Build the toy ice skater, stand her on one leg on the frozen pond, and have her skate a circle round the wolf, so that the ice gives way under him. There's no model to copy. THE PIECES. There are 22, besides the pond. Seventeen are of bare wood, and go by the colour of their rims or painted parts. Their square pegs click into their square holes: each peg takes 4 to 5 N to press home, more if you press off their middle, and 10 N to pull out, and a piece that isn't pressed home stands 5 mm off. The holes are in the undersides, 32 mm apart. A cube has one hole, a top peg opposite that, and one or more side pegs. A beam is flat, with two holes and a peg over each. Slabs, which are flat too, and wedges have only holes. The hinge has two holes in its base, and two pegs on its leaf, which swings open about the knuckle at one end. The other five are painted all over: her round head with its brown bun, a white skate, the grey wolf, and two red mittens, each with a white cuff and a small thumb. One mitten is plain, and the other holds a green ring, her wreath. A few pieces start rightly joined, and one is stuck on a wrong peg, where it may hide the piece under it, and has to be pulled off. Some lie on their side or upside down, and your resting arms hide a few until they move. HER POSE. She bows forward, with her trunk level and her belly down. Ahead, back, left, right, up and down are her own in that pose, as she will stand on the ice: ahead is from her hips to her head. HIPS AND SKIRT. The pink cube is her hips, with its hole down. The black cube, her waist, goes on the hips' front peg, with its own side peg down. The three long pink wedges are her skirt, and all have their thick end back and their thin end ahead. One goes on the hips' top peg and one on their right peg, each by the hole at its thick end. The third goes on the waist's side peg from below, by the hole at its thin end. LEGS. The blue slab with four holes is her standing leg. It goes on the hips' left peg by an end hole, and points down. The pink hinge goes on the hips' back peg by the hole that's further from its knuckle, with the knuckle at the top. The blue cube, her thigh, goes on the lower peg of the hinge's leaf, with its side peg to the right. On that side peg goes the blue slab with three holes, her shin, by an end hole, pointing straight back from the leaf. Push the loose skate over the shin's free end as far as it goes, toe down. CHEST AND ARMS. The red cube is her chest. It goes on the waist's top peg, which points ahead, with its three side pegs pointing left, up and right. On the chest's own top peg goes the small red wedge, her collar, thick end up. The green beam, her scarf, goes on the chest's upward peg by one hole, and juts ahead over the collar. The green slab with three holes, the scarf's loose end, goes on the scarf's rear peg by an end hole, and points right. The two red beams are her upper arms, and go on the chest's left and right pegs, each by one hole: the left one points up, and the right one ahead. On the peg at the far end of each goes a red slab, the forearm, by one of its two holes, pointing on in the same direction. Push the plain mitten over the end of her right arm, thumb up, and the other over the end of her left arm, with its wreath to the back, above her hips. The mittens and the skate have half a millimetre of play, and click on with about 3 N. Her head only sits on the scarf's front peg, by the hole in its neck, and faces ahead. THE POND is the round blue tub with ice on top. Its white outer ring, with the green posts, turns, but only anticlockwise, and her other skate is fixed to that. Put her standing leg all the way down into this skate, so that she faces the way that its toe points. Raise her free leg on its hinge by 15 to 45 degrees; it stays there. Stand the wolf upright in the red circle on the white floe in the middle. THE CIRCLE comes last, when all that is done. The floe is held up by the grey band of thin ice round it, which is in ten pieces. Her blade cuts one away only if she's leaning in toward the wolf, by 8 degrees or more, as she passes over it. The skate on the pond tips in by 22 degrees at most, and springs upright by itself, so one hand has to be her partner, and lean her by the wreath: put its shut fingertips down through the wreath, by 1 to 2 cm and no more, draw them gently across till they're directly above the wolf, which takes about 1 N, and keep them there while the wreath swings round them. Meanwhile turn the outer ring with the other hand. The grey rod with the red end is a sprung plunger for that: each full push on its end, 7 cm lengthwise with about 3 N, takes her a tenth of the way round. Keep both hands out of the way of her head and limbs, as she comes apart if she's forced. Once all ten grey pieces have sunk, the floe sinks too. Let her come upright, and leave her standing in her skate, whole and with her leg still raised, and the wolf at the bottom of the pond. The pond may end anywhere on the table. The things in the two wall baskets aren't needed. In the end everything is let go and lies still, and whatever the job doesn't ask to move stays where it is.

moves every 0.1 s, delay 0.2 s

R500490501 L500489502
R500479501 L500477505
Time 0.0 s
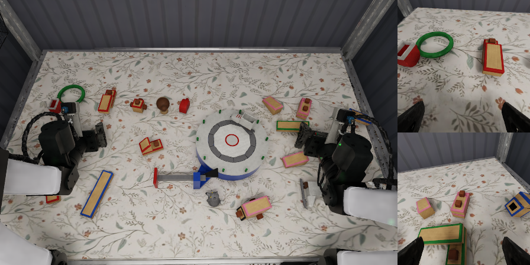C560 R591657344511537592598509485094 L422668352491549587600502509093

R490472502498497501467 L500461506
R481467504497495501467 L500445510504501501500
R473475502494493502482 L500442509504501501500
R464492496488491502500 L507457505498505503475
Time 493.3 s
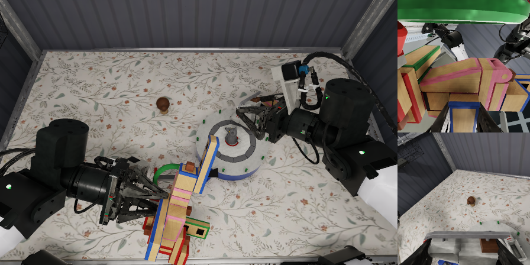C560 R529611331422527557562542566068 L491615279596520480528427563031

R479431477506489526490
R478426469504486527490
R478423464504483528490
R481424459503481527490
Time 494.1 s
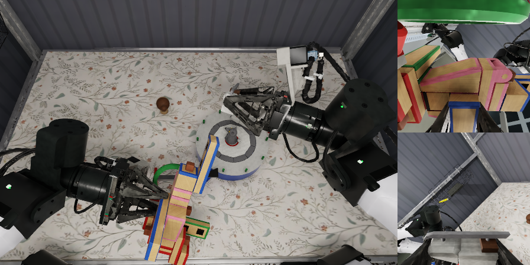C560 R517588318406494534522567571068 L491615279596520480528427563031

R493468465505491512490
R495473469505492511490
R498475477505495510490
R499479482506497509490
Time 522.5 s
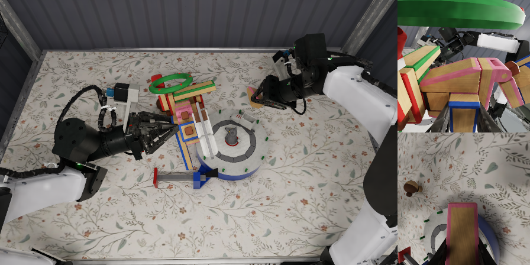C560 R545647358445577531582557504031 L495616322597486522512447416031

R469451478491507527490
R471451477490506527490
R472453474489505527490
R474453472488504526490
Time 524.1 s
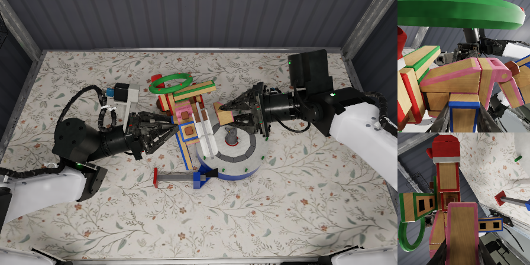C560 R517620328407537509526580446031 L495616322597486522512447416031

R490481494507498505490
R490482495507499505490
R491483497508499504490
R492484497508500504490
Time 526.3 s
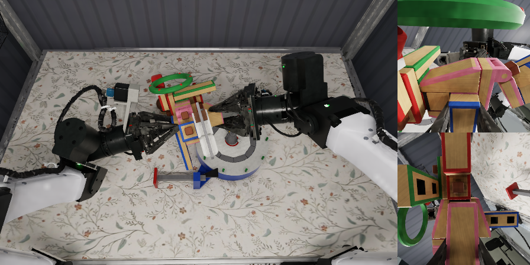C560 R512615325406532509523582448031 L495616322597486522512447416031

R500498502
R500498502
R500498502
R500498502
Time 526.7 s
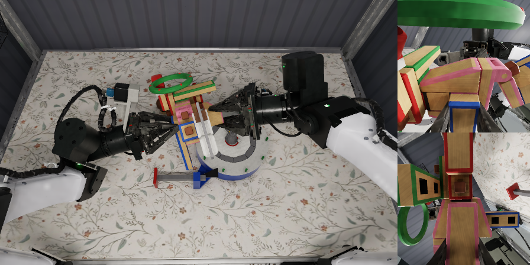C560 R512615326406532509522582448031 L495616322597486522512447416031

R500498502
R500498502
R500498502
R500499502
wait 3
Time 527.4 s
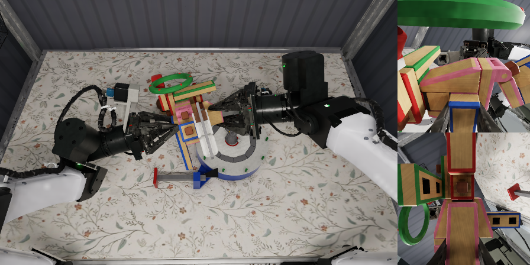C560 R512615326405531510522583449031 L495616322597486522512447416031

hold
R498501500
R496501499
R494502499
R492503498500499500490
R492504497
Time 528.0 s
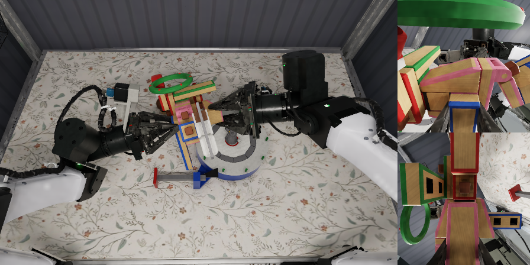C560 R511614326405530510522584451031 L495616322597486522512447416031

R492505498
R494506499497500500490
R496507499496500500490
R498508500496501500490
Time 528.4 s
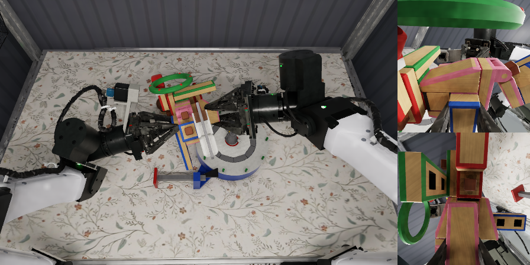C560 R509613325405529509522586453031 L495616322597486522512447416031

R498509500496501499490
R499509499495500499490
R498509499496500499490
R498509499496500499490
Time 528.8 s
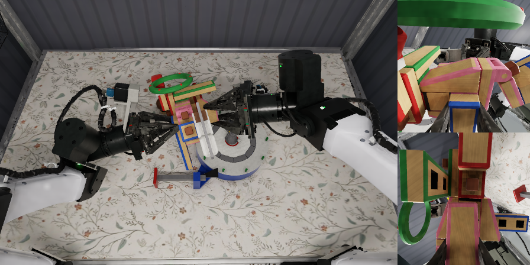C560 R509613326405529510521586453031 L495616322597486522512447416031

R498508499496500499490
R498508499496500499490
R499509499496500499490
R499508499496500499490
R498509499496500499490
R498508499496500499490
R498508499496500499490
R498508499496500499490
R498508499496500499490
R499509499496500499490
R499508499496500499490
R499508499496500499490
R499508499496500499490
R499508499496500499490
R499508500496500499490
R499508500497500499490
R499507499497500499490
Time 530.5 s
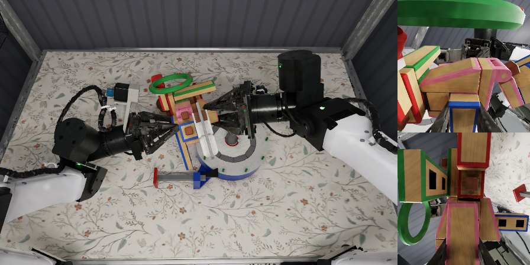C560 R509614325405529509521585452031 L495616322597486522512447416031

R499505499
R500504499
R500504500
R500504500
R500504500
R500504500
R500504500
R500504500
R500504499
R500503499
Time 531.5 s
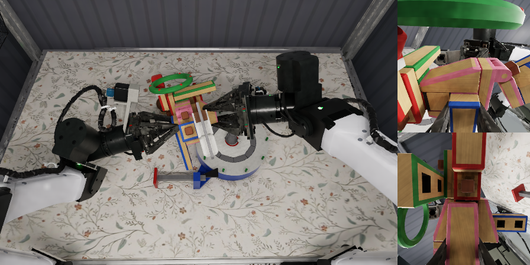C560 R508615326405530509522585451031 L495616322597486522512447416031

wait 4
R499501499
R499501499
hold
hold
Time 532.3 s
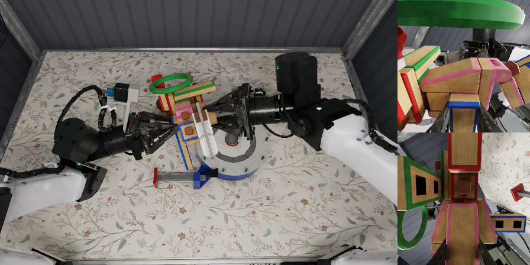C560 R508615325405530508522584450031 L495616322597486522512447416031

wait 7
R499500499
R497500499
R496500499
R495498499
R495498499
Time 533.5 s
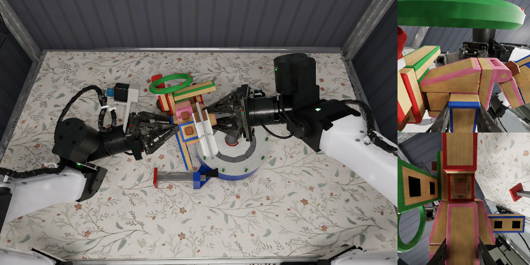C560 R508616325405531509522583449031 L495616322597487523512447416031

R496498499
R496498498
R496498498
R496498498
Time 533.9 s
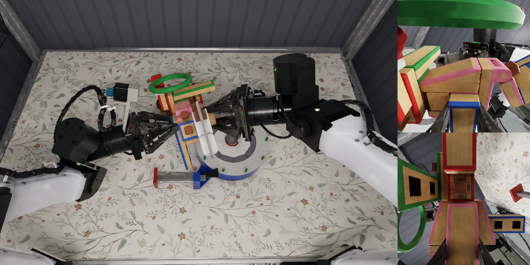C560 R508616325405531510522583449031 L495616322596487523513447416031

R496498498
R497498498
R497498498
R497498497
R497498497
R497498497
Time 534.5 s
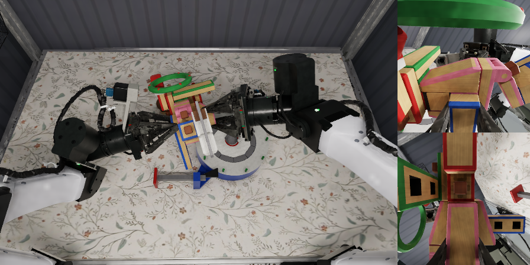C560 R508616326405531510522583449031 L494616322596487523513447416031

R497498497
R498498497
R498498497
R495495495501497502490 L502501498499502500490
R493491492502495503490 L504504497498503501490
R492488492503495504490 L505507496497503501490
R492485491505494504490 L506510495495504502490
R493489495504496503490 L507507492497505502490
R494492498504498502490 L507504489499507501490
R493489494504496503490 L506507492497505502490
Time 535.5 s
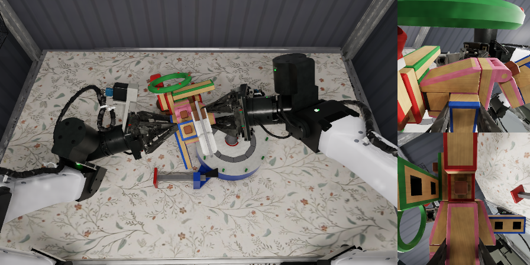C560 R507616326405531510522583449031 L494616322596487523513447416031

R492486491504494504490 L505510496495504502490
R497487492502495504490 L502509502495500502490
R496488489501493504490 L500508506495498501490
R497487492502495504490 L502509501495500502490
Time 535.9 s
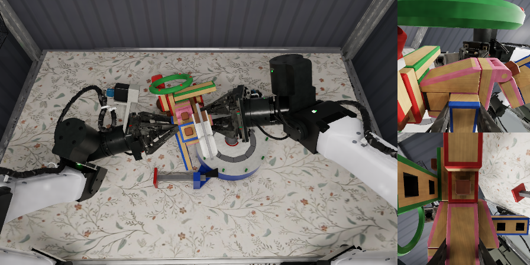C560 R506616325405531509522584450031 L495617322597487522512447416031

R497486496504496504490 L504510497495503502490
R497487496504496504490 L504509497495503502490
R498490496503497503490 L503507498496502501490
R499493496501497502490 L502504499498501501490
R500496497500498502490 L501501500499500500490
R500498497499498501490 L501498501500500500490
R501499497 L500498501
R500499499500500500490 L499499502
R500500501 L499499502500499500490
L499499502
hold
L499499502
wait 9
R497495497500499501490 L502500499499501500490
R495493494501497503490 L504502497499502500490
R492492489500495503490 L505501496
R489492485500493504490 L507500496499503500490
R489493485500493504490 L507500496499503500490
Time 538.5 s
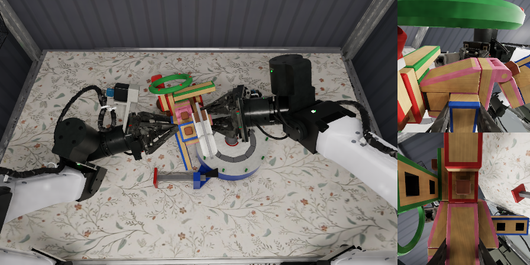C560 R506616325405531509522584450031 L495617322597487522512447416031

R490492486500493504490 L506500496
R490492486501493504490 L505500496
R489492485501493504490 L505500496
R488492485501493504490 L505500496
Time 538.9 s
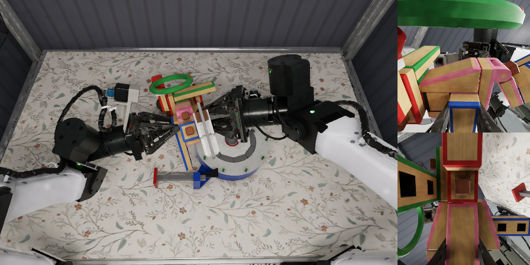C560 R505616325405531509522583449031 L495617322597487522512447416031

R488493485501493504490 L505500496
R491493490502495503490 L504501497
R494493494502497503490 L503502498499502500490
R496493497502498502490 L502502498
R497493499503500502490 L501503499498501501490
R498493501503501502490 L500503499
R500494504504502501490 L499504500
R502494506504503501490 L499504500
R503493507504503501490 L499504499498501501490
R503493507504503501490 L500504498
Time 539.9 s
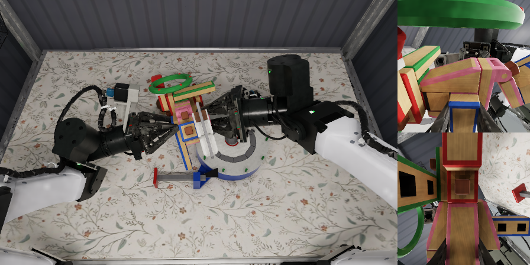C560 R505616325405531509522583449031 L495617322597487523512447416031

R503494507504503501490 L500504498
R503493507504503501490 L500504498
R503493507504503501490 L500504498
R503493507504503501490 L500504498
R503493507504503501490 L500504498
R503493507504503501490 L500504498
R503493507504503501490 L500504498
R502494506504503501490 L500504499
R501494505504502501490 L500504499
R501494505504502501490 L500504499
R501494505504502501490 L500503499
R502493505504502501490 L500503499
R502494505504502501490 L500503499
R501494505504502501490 L500504499
R501494505504502501490 L500503499
R502494505504502501490 L500504499
R502494505504502501490 L500503499
R502494505504502501490 L500503499
R501494505504502501490 L500503499
R502494505504502501490 L500503499
R502494505504502501490 L500503499
R502494505504502501490 L500503499
R501493505504502501490 L500503499
R501494505504502501490 L500503499
R500503498499500499490 L499492501503498498490
R499512492494499498490 L498481503508497496490
R500511493494499498517 L498481503508497496490
R500511494495499498517 L499481502508497496490
R501511494495499498515 L499481502508497496490
R501511494495499498500 L499481502508497496490
R501511494494499497500 L499481502508497496490
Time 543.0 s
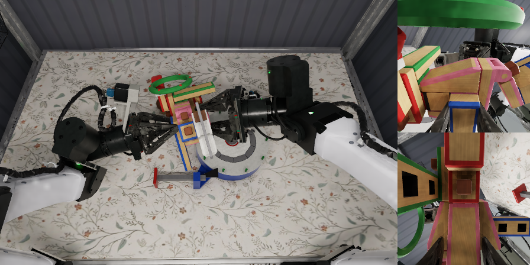C560 R505616325405531510522583449046 L494617322597488522512446417031

R501512494494499497500 L499480502508497496490
R510509494494499497500 L499480502509497496490
R518507494494499497500 L499480502509497496490
R525504492494499497500 L490482504509494499490
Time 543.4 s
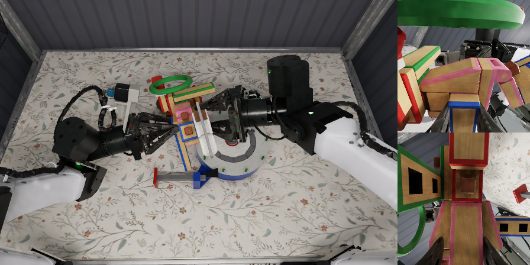C560 R505616325405531510522584449046 L495618322597488522512445417031

R530499490495498497500 L481485506508491502490
R528494486496497498519 L468490505508488506490
R524492484496495499519 L460496502508486510490
R519492484496495500510 L463502500507488511490
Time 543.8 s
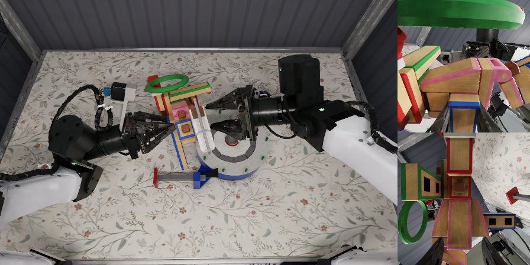C560 R513617326406533512522582448055 L490617323596491527518445418031

R511496491498495498500 L466509494504489512490
R504500498499496495500 L468516489502491513490
R499502504501496494500 L466520484501491514490
R499508505499497494500 L474514488502494512490
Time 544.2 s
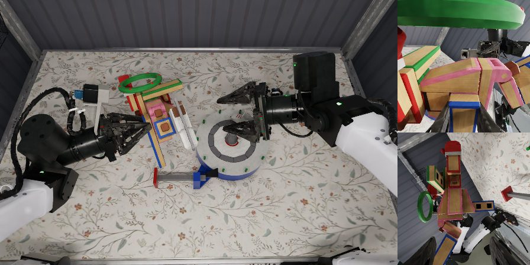C560 R517614326407534512524584451064 L477620322592502540535448422031

R496519508498499491500 L479515488502495511490
R492523511498499489500 L482518488500497512490
R489522516501499487500 L480520486500496512490
R486522517502499487500 L479519484500496513490
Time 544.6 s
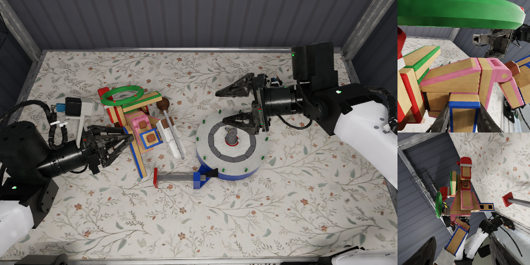C560 R516615331408538514528585455064 L467625319587513547547450427031

R484527520504499485500 L480521482499497514490
R482531523505499483500 L481524480497498516490
R483532522505499483500 L483522482496498516490
R483534522505499481500 L487516484497500515490
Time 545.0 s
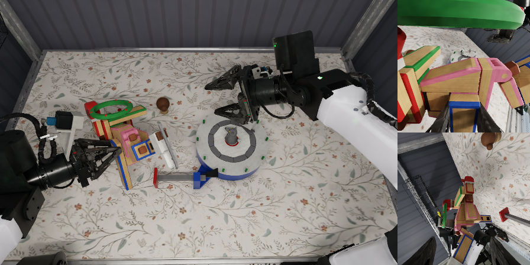C560 R510619340413546517538585463064 L459633313581527552558453434031

R483535521506498480500 L489507487500501513490
R485533518506498482500 L492499491502502511490
R485537517506498481500 L496493497505503508490
R485540516506498480500 L499489501506503505490
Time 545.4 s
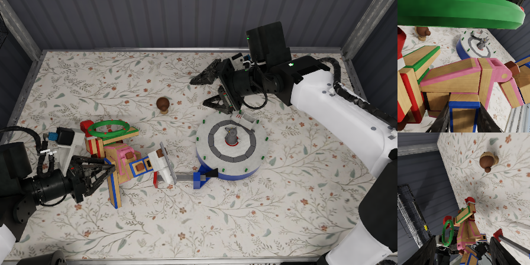C560 R503625350420556521550582472064 L455641307576541551565454440031

R487536515505497481500 L500486505507503503490
R486539513506497480500 L500484507508502502490
R486541513507496479500 L500483507508502502490
R489537509505497481500 L500483508508502501490
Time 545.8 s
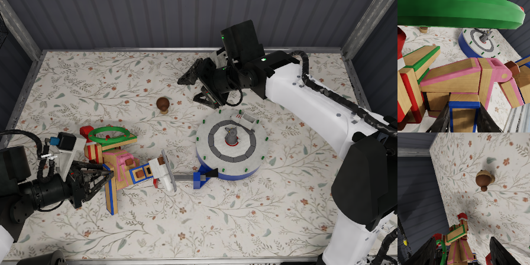C560 R497633357428564526562576481064 L455643305575544549566455440031

R487540509506496480500 L500483508508502501490
R489541507505496479500 L500483508508502501490
R490537507505496481500 L500483508508502501490
R492537503504496482500 L500483508508502501490
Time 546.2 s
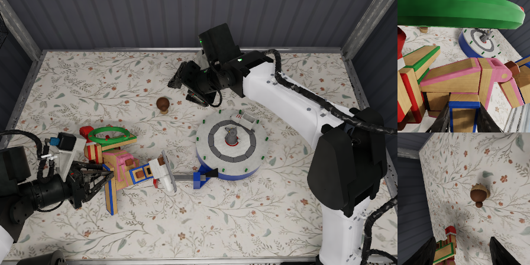C560 R490641363437571532573568491064 L455643305575544549566455440031

R496534500502497483500 L500483508508502501490
R498530499502497484500 L500483508508502501490
R498527498501497486500 L500484507507502501490
R500526496500498487500 L501488505506502500490
